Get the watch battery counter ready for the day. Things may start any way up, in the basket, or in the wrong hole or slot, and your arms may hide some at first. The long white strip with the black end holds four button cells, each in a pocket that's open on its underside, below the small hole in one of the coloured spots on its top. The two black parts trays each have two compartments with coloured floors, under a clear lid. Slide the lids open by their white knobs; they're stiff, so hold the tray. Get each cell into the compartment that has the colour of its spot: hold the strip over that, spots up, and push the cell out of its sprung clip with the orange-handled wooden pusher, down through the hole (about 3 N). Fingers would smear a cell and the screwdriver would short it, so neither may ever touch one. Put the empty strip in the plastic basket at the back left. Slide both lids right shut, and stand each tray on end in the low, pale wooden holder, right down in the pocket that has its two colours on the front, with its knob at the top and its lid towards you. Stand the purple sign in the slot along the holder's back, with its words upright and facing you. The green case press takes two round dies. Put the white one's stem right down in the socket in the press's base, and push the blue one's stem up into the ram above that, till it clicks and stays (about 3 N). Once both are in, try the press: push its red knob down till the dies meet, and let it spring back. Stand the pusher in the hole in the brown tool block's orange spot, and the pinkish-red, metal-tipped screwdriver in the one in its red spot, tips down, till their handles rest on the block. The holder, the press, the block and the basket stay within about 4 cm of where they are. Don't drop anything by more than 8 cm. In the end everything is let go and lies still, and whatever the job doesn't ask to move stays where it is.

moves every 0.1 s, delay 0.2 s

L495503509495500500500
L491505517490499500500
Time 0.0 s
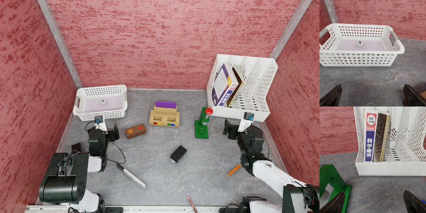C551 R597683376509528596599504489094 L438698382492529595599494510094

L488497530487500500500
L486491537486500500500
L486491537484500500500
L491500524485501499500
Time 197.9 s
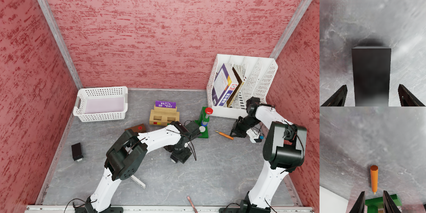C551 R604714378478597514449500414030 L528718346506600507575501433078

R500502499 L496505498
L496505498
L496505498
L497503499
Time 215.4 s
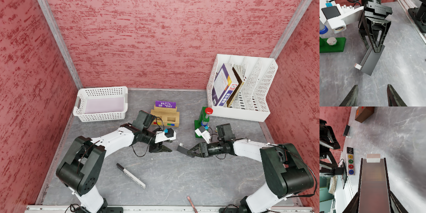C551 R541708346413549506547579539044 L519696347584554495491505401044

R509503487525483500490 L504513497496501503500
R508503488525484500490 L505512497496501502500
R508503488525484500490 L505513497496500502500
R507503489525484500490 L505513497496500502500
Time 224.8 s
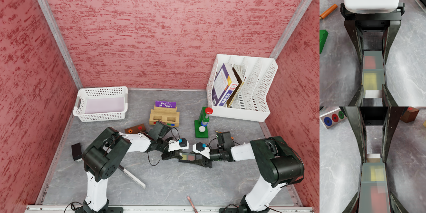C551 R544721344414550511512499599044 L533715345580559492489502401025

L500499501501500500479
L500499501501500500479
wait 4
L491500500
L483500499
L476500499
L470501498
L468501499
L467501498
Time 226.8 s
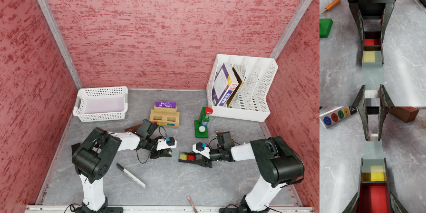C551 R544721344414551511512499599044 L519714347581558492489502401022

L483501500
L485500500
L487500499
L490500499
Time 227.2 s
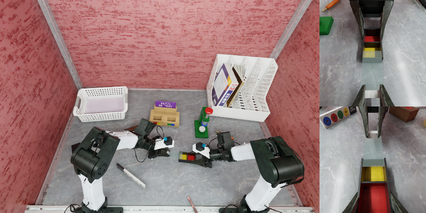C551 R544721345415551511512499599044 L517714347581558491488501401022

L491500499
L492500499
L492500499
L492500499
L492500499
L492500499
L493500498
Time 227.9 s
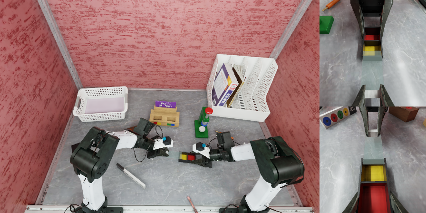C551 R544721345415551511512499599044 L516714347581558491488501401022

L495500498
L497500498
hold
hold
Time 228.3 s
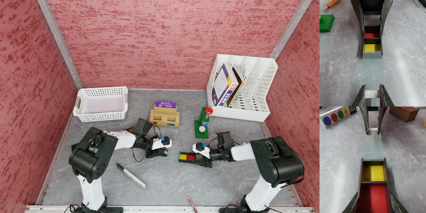C551 R544721345414551511512499599044 L514714347581558492489502401022

hold
hold
hold
hold
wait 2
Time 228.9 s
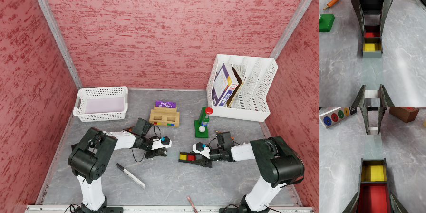C551 R544721344414551511512499599044 L514714347581559492489502401022

R500500500500500500522 L501501499500500500526
R500500499500500500522 L501501499500500500526
R500500500500500500520 L501501499500500500522
R499496506 L503497499
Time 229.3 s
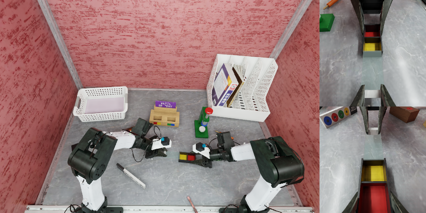C551 R544721344415551510511499599054 L513715347580560493489503401035

R498494510503501502500 L504496498497500497500
R498493511503501502500 L504495498497500497500
R504488505503501502500 L493486493495498498532
R511482499503502502500 L482477489494497498532
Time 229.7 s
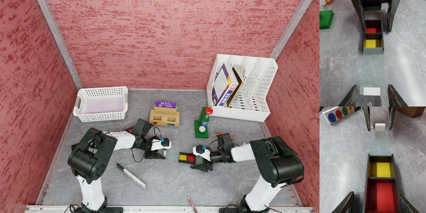C551 R545723341415552507510502600064 L513716348579562494488505401046

R510481499503502502500 L483477490494497498517
R512472507503501503500 L477480494490492501500
R511467517503500503500 L471487494485488504500
R508469520503501503500 L476492495485488504500
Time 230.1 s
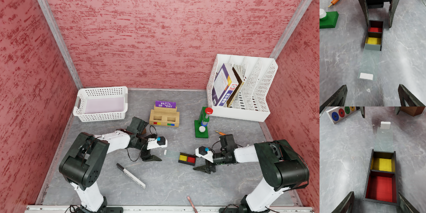C551 R548722339416553508510502599064 L507711347578562497491506401078

R502474516504500504500 L473490496484485504500
R498481508503500504500 L471490496482483505500
R498484509503500504500 L464490497481478505500
R497483512505501504500 L460490499481475505500
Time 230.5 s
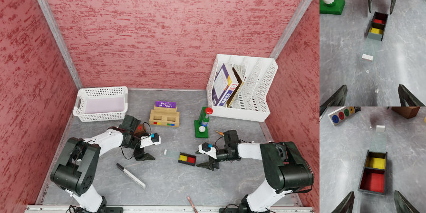C551 R551718341416554507510502599064 L498708347574567500503497400078

R497483514505501505500 L460492498482474504500
R497482515506502505500 L460495496482474504500
R497482515506502505500 L459498494482473504500
R497483515506502504500 L459499493483473504500
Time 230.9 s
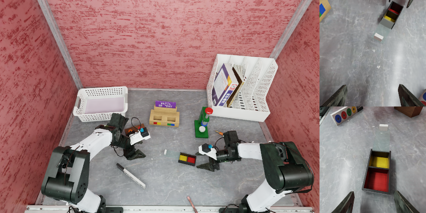C551 R551718340416554506509503600064 L484705349567574509527487404078

R497483515506502504500 L474500493486480501500
R498483515506502504500 L474500494487480501500
R498483515506502504500 L470500496487478502500
R497483515506502504500 L476499497490481501500
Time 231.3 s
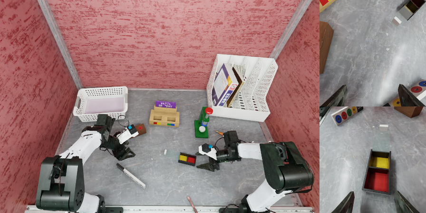C551 R551718340416554506509503600064 L471705348559579516549481415078

R497483515506502504500 L474498498490480502500
R498483515506502504500 L473498498489478502500
R498483515506502504500 L466498499488474502500
R497483515506502504500 L462496501488472503500
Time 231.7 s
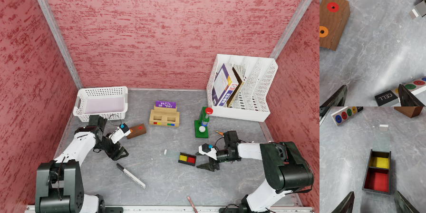C551 R551718340416554506509503600064 L461705348551584520564479426078

R497483515506502504500 L464494503489471503500
R498483515506502504500 L465492505490471504500
R498483515506502504500 L465492505490471504500
R497483515506502504500 L464492505490470504500
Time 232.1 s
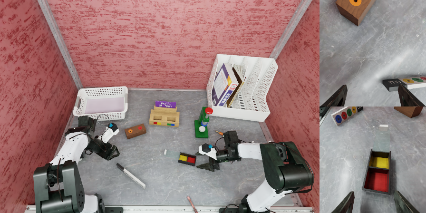C551 R551718340416554506509503600064 L448706347539589522581478446078

R497483515506502504500 L462493505490470504500
R498483515506502504500 L461495505490470504500
R498483515506502504500 L459498505490469504500
R498483515506502504500 L458499504490469504500
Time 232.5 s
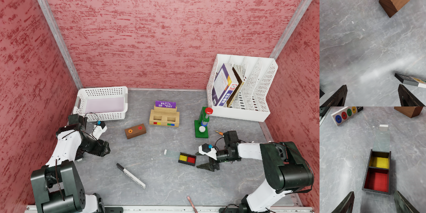C551 R551718340416554506509503600064 L436704348525594524594482471078

R498483515506502504500 L456500504491469505500
R497483515506502504500 L456500504491470505500
R497484514505502504500 L469500504494477503500
R498488512503501503500 L473501503495479502500
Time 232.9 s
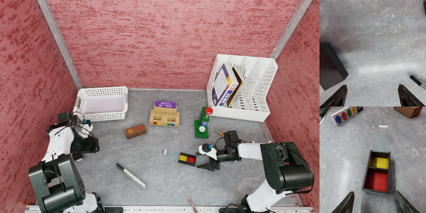C551 R551717340416554507509502600064 L422704349512597520599488498078

R498491510502501503500 L476502503495480502500
R499493509 L475502504495480502500
R499494506 L480502505497482501500
R499495506 L483502505498484501500
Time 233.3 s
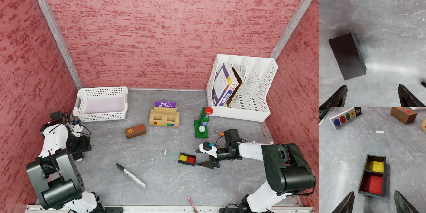C551 R551715342415552508509499600064 L413705348503599515599495515078

R499495506 L486502505498485500500
R499495506 L486503506498486500500
R499495506 L488503507499486500500
R499495506 L489503506499487500500
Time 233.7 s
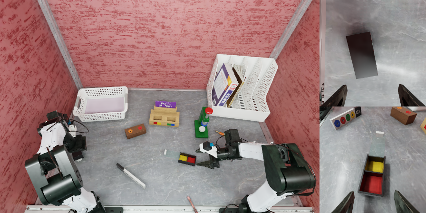C551 R551715342415551509510499600064 L407706348499599511597498526078

R499495506 L489502507499487500500
R499496506 L489502508500487500500
R499497504 L491502507500489500500
R499499503 L494501507501491499500
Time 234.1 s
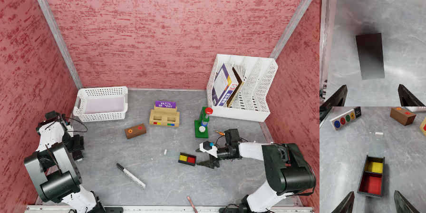C551 R551714342414551509510499600064 L404707347496600508595501532078

L496501508501492499500
L497500509502493498500
L498500509502493498500
L498500508502493498500
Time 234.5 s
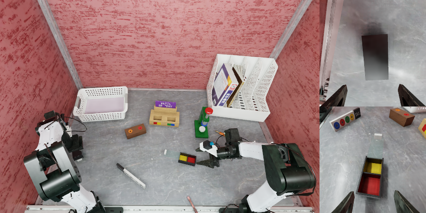C551 R551714343414550509510499599064 L403707347495600507593503536078

L498501508502494498500
L498501508502494498500
L499501509502494498500
L499500509502494498500
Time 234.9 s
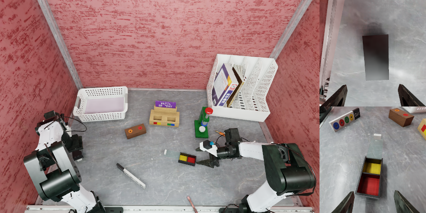C551 R551714343414550509510499599064 L402707347495600507593503536078

L499501509502494498500
L499501509502494498500
L499501509502494498500
L499500509502494498500
L499501509502494498500
L499500508502495498500
L500500507502496498500
L500500506502496499500
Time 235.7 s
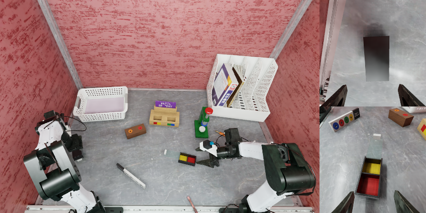C551 R551714343414550510511499599064 L402707348495600507593502537078

L499500506501496499500
L500500506501496499500
L500500506502496498500
L500500507502496498500
L500500506502496498500
L500500506501496499500
L500500506501496499500
L500500506502496498500
L500500506502496498500
L500500506502496498500
L500500506501496499500
L500500506501496499500
L500500506501497499500
L500500506502497498500
L500500507502497498500
L500500506502497498500
L501510509501497499500
L501518512501497499500
L502522512501497498500
L503524508501496498500
L505521506502497498500
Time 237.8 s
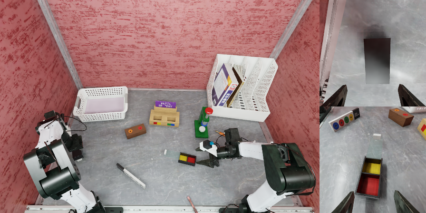C551 R551714343414550509511499599064 L402709348495600506592502539078

L505518506502497499500
L505513506502497499500
L505512506502497499500
L505513504501497498500
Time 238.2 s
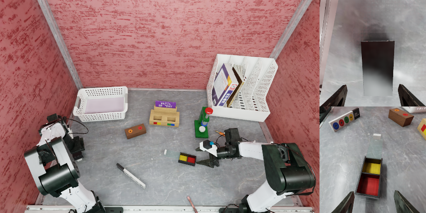C551 R551714343414550509511499599064 L402714348495600506592502539078

L505514502501497498500
L505514502501497498500
L505514502501497498500
L505511503501497498500
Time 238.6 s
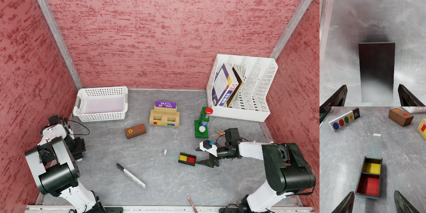C551 R551714343414550509511499599064 L402716348495600507592502539078

L504508504501497498500
L504507504501497498500
L504506503501497498500
L505506503500497498500
